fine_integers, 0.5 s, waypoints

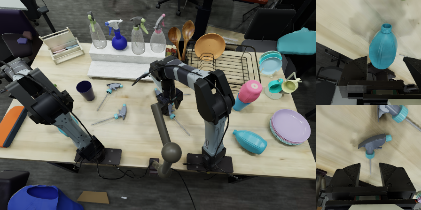R 233 -66 69, -18 -15 -97, 68 -73 -2, 48. L 156 449 92, -20 -20 -96, 72 -70 -1, 92. Camera -186 -20 849, 49 2 -87, 7 -100 1
23338,-6579,6896,28339,11248,-3481,4770,15575,44904,9243,27712,11716,-4086,9188

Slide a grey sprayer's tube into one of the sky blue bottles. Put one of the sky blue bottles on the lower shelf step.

22613,-7379,2627,28267,11254,-3356,4742,14382,43740,3715,27649,11887,-4136,9300
